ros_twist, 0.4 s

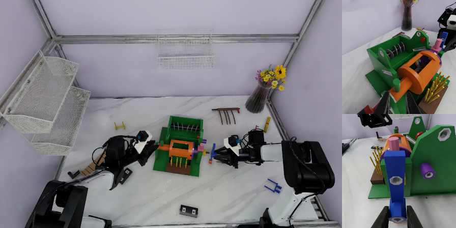R 306 -159 78, 17 95 -28, 98 -20 -6, 22. L 322 118 148, 57 -78 -26, -81 -59 -3, 23. Camera -116 60 878, 64 -2 -77, -2 -100 0

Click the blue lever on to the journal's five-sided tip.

right_twist: {linear: {x: 0.001, y: -0.001, z: -0.002}, angular: {x: -0.01, y: 0.00, z: 0.00}}
right_gripper: {position: 0.000}
left_twist: {linear: {x: 0.000, y: 0.000, z: 0.000}, angular: {x: 0.00, y: 0.00, z: 0.00}}
left_gripper: {position: 0.024}
